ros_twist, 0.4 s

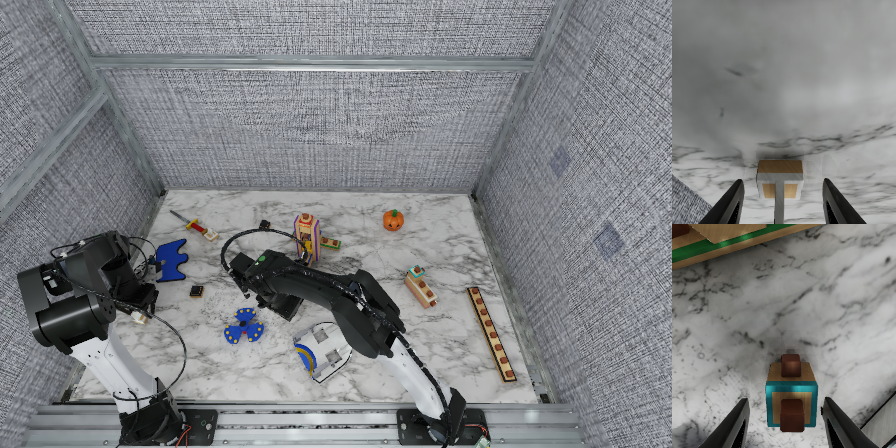R 276 69 32, 18 -9 -98, -51 -86 -2, 53. L 264 459 25, -20 3 -98, -16 -99 0, 56. Camera -128 -60 869, 64 -1 -77, 0 -100 1

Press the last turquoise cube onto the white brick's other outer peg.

right_twist: {linear: {x: -0.001, y: -0.001, z: 0.000}, angular: {x: 0.00, y: 0.00, z: 0.00}}
right_gripper: {position: 0.053}
left_twist: {linear: {x: 0.001, y: 0.000, z: 0.002}, angular: {x: 0.00, y: 0.00, z: 0.00}}
left_gripper: {position: 0.056}
